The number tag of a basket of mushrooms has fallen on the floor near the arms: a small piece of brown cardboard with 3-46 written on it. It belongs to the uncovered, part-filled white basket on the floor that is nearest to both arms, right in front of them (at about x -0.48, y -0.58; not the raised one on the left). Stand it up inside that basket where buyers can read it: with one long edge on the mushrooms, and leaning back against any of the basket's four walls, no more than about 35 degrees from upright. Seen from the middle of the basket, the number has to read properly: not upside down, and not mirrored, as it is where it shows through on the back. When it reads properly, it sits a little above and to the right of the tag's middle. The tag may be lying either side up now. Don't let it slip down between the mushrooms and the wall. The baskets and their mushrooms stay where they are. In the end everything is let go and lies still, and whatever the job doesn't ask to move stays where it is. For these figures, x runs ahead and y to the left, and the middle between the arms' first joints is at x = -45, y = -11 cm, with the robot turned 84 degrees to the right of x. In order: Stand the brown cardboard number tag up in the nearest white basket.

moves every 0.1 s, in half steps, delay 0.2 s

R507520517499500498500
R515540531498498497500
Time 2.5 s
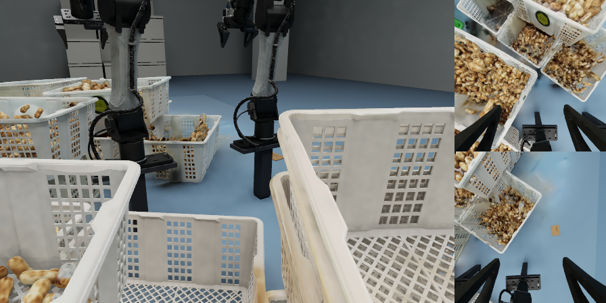C519 R507498554479588542588499547094 L394499492477588541587500550094

R525572556497496495500
R534590574497494495500
R535600583499490496500
R533600587500488497500
R533598584504486499500
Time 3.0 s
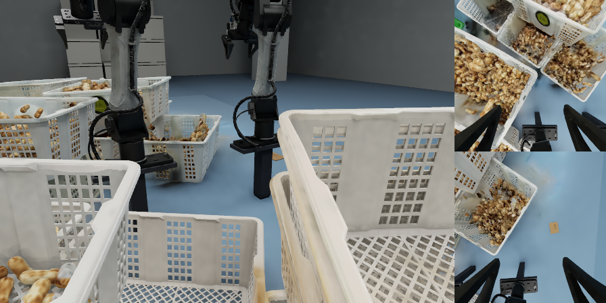C519 R514513562484592537589497545094 L394499492477588541587500550094

R538598584506486501500
R542600576506484501500
R542602573506484501500
R543604567506484501500
R545608563504484502500
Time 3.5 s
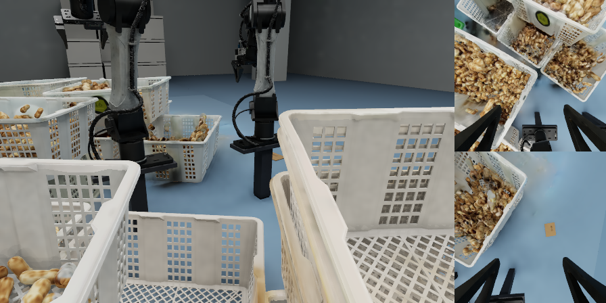C519 R524536575486594532588497547094 L394499492477588541587500550094

R549610558504486502500
R550612553505486504500
R550614546503486505500
R552614542503486505500
R551616537503486505500
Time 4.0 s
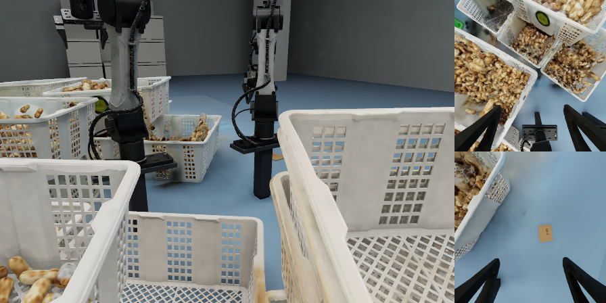C519 R536560584486595529586497551094 L394499492477588541587500550094

R551618530503486505500
R551620523505486507500
R550622518505486507500
R550624511503488508500
R547624508503488508500
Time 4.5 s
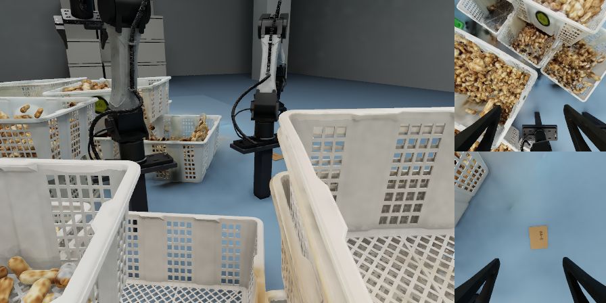C519 R548584589485595526585498553094 L394499492477588541587500550094

R537612513505488507500
R526598523507488507500
R508576536511490505500
R494564539511490505500
R488538528509492506500
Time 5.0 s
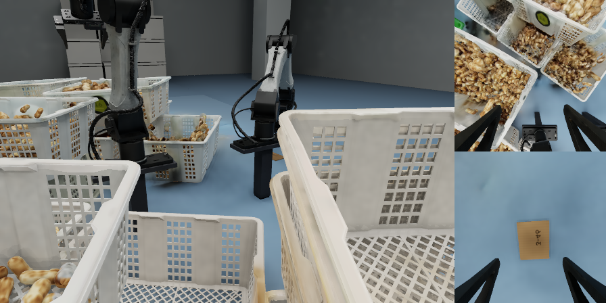C519 R556608588483596523583501556094 L394499492477588541587500550094

R488518521507494507500
R488504514506494508500
R488502511503494508500
R486502508501494509500
R486504505501494509500
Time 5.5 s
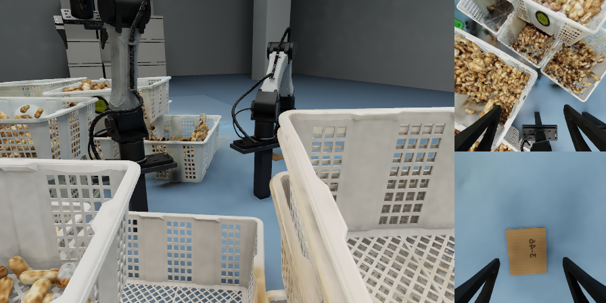C519 R557613591484595526583498556094 L394499492477588541587500550094

R487506499500496507500
R488508494497496507500
R493506493
R497502495
hold
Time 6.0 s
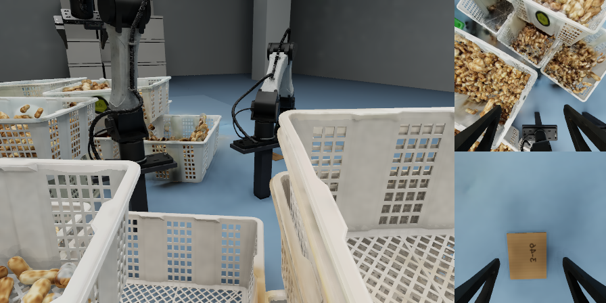C519 R556613592480594527581500558094 L394499492477588541587500550094

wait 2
R499504496
R498514497
R497522495
R495530496
R494530499
R495528503503498498500
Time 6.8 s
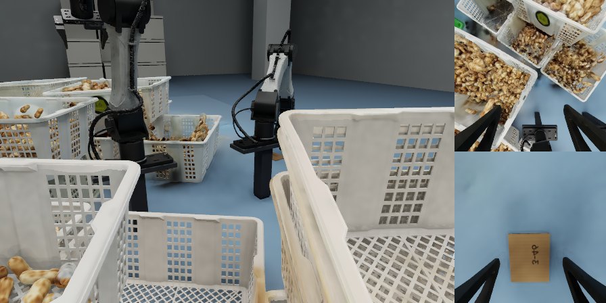C519 R555616591479594525581503558094 L394499492477588541587500550094

R500520510
R499514513505498497500
R499506513505500497500
R500508510
R497508507
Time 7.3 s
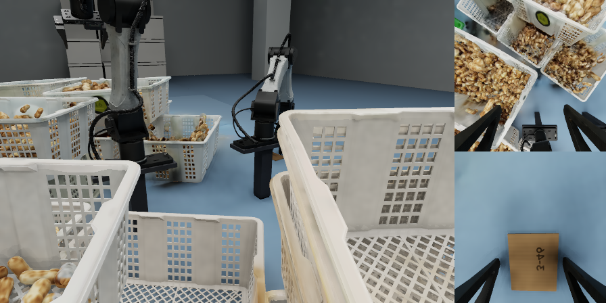C519 R555619590479594525581503559094 L394499492477588541587500550094

R497510507
R497510507
R496512505
R498514504503500498495
R498516504503500498495
R497514502
R494514499
R494514499
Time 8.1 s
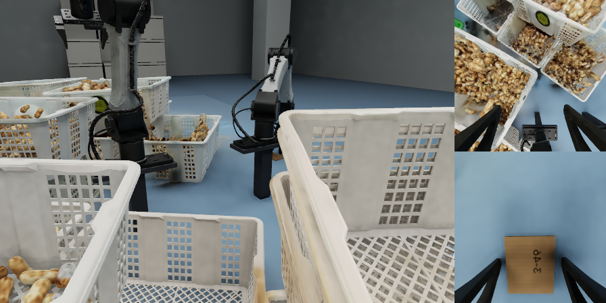C519 R555619591479594526581502559090 L394499492477588541587500550094

R494514499
R494516499499500498495
R495518496499500498495
R495516493497500500494
R494516492497500500494
R493516490497500500494
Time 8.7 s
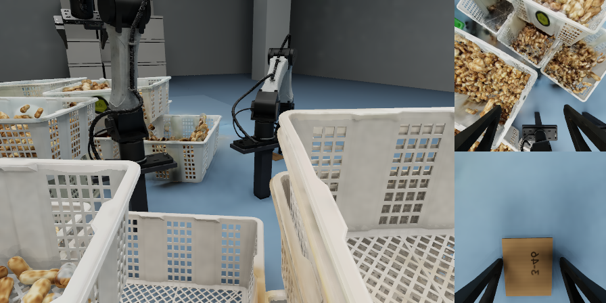C519 R555620592480594528581500559084 L394499492477588541587500550094

R495516489496500498494
R496516488494500499494
R496516488494500499494
R497516485493500497494
R497516485493500497494
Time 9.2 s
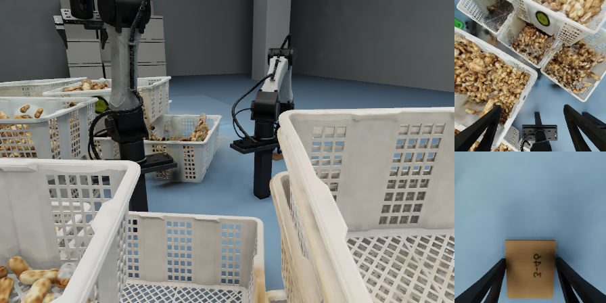C519 R555619593479593529581500559073 L394499492477588541587500550094

R497516485493500497494
R497516485493500497495
R500500500500500500495
R500500500500500500507
R499498498
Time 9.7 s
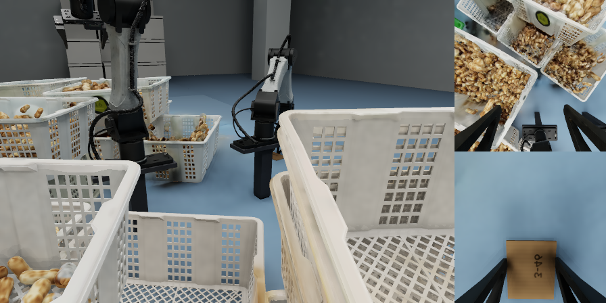C519 R555619593479593529581500559071 L394499492477588541587500550094

R499496498
R500496497
R500494497
R500492497
R502490496
R502490496
R502490496
R500490497
R500490497
R502490496
R502490496
R500490497
R500490497
R502490496
R506462491
R510434486
R492402469495494496500 L515506504501498492500
R474372457488486494500 L530512508501498484500
R449362450484476484500 L554522513502494472489
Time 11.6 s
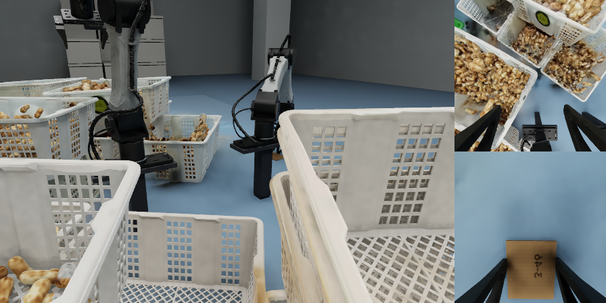C519 R553618590477594526580503560071 L394499492477588541587500550094

R426372442479466478500 L574532518501494460489
R411392414470462472500 L593538520500490448485
R414408394465462468500 L602540518498488442491
R429410384469462463500 L607542519493486439486
R441404383474462460500 L607542519489484437491
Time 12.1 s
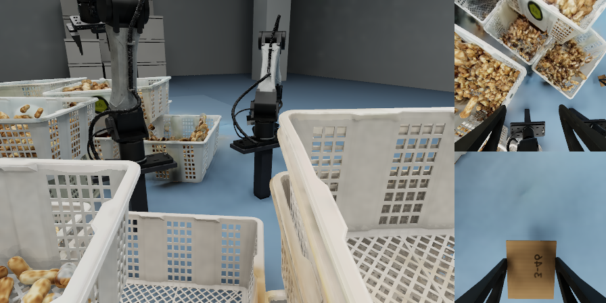C519 R536600580483598509565504576071 L404504496491591541583484553076

R449402381480462455500 L606542520483482436487
R454402381483462453500 L603544520481480435491
R462404375488462449500 L602542518475480437487
R469406374492462447500 L600540517473478438491
R477406371498462445500 L598536516468478442487
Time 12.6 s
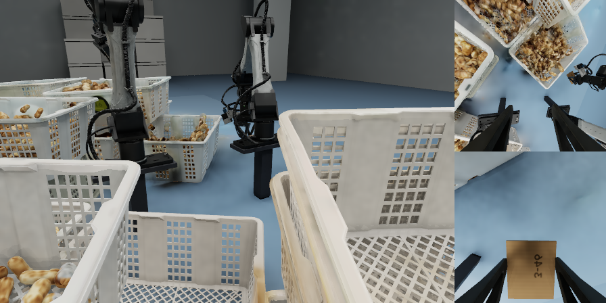C519 R518586559505600495538502593071 L421511501517592536569464562055

R482404372504462443500 L597536515466478443491
R491406374512458442500 L595534516462478446488
R499406378520456442500 L595532516460478448492
R507410389528454446500 L594530514457478450492
R513412402534454448500 L593528512453476452500
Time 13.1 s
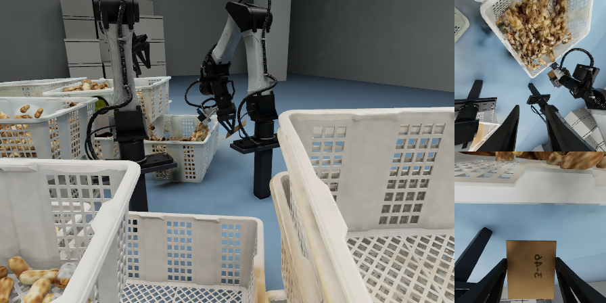C519 R503573535533594506498494600071 L437519507539589523551459576036

R521416419542454453500 L594526511451476456500
R521420433547452459500 L596524510448478458500
R521424450553450467500 L597520509448478461500
R520426466555448473500 L595514508447478464500
R518432480556446479500 L595508508447478467500
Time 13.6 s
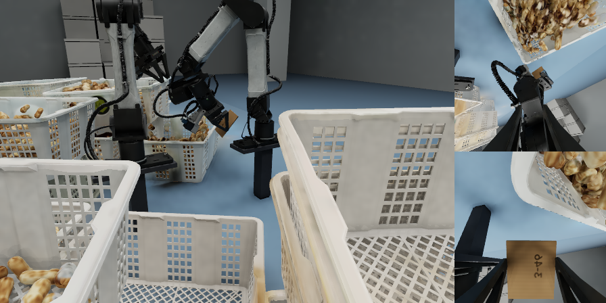C519 R496564514543581541453481586071 L453527511556583504534473590032

R513436491557442484500 L596504510446476470500
R507442500558440488500 L597502509444478474500
R500444503557436494500 L600502505443478475500
R494446509553440499500 L593504502448480478500
R489446513548442502500 L585508495452482481500
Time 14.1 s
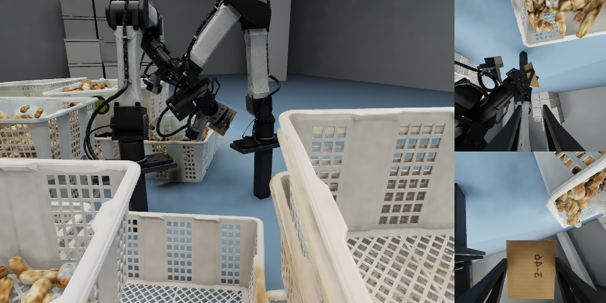C519 R493560505522563575421467551071 L470532513566574486523498597032

R495450521537462503500 L571508493465484486500
R497454524528478502500 L561510489476488487500
R501458526521490502500 L541506488481490491500
R506462525517494500500 L524502485483492490500
R507464524516496498500 L515492490486494490500
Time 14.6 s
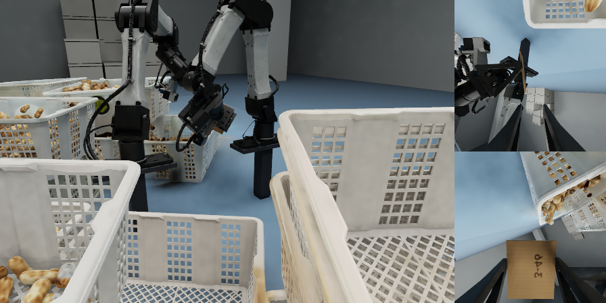C519 R491558503502552586413459526071 L482537513570568480517512598032

R509464523516496498500 L512490486486496490500
R510466520513496498500 L512490482487498492500
R508472514510498497500 L512490482487498492500
R506480508 L509492481487498492500
R503488505 L506494484489498495500
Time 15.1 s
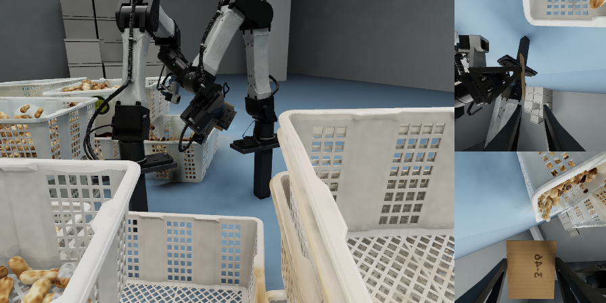C519 R492554505500546589412458522071 L483536514572567481515512598032

R501494502 L504496485489500498500
R500498500 L502496489493500500500
L500498493
hold
hold
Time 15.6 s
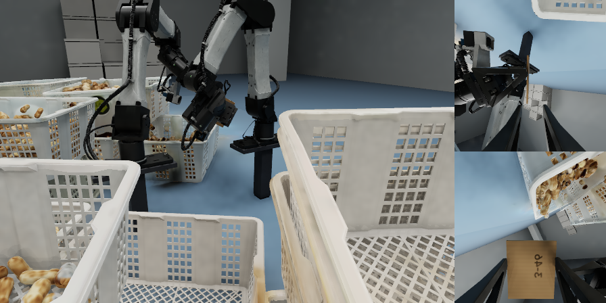C519 R492553506500544590411458520071 L484536512573564478515516598032

hold
hold
hold
R499504498
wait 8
L515506494503502500495
L531510485506502498495
L539516482506502498492
L537516486509500499494
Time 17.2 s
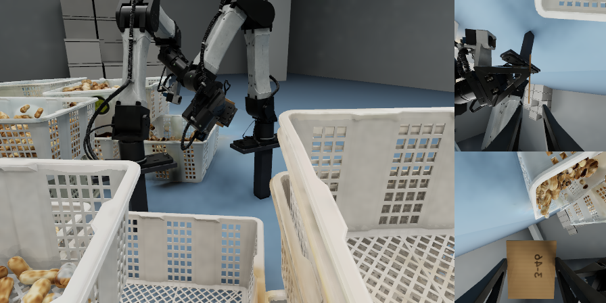C519 R492553506500545589412458521071 L485537511573564476516518597028

L530506498512498496494
L528502502514496495500
L521498505512496496500
L512492506512496496500
L506486508511498495500
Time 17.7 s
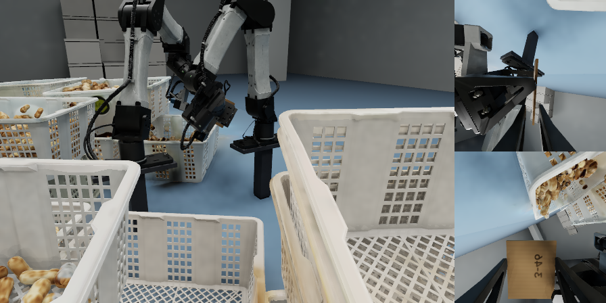C519 R492553506500545589412458521071 L491542507572565474517520597020

L502486506511498495500
L502484503509498496500
L502484503511498495495
L502486503509498496495
L502490503505500497495
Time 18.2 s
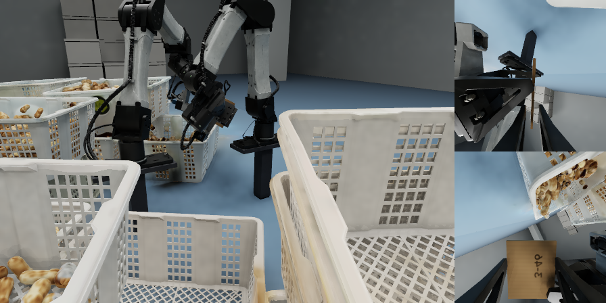C519 R492553506500545589412458521071 L492542508572565477516517597018

L502496503
hold
hold
hold
hold
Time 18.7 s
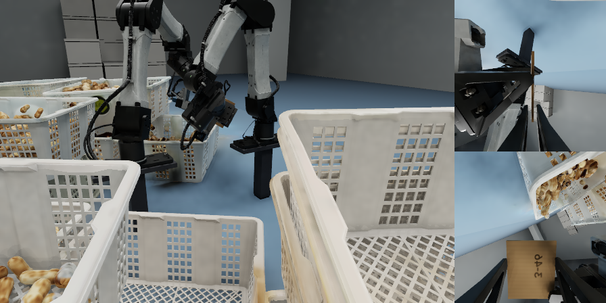C519 R492553506500545589412458521071 L492540508573565479516514598013

L500502503500500500495
L500502503500500500495
hold
hold
hold
hold
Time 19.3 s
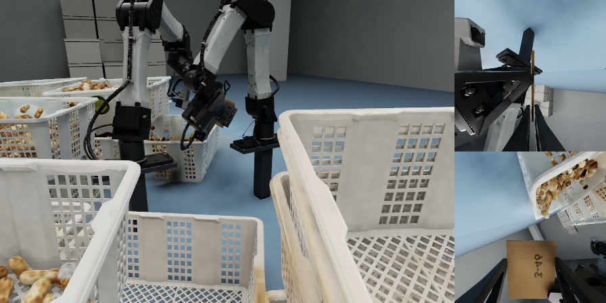C519 R492553506500545589412458521071 L492540508573565479516514598007

L501502502500500500495
L501502502500500500495
hold
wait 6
R500498500500500500516
R500498500500500500516
